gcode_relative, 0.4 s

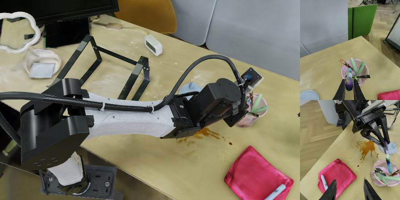R 151 -184 226, -12 86 -49, 99 8 -10, 41. L 235 -59 185, 55 -74 -38, -80 -60 0, 12. Camera -75 148 695, 48 8 -87, 9 -100 -4

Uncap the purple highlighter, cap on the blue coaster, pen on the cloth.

T1 G91 G1 X0.0 Y0.0 Z0.0 A0.0 B0.0 C0.0 S41.8
T2 G91 G1 X-7.4 Y18.9 Z43.3 A-7.9 B4.4 C-5.1 S0.0
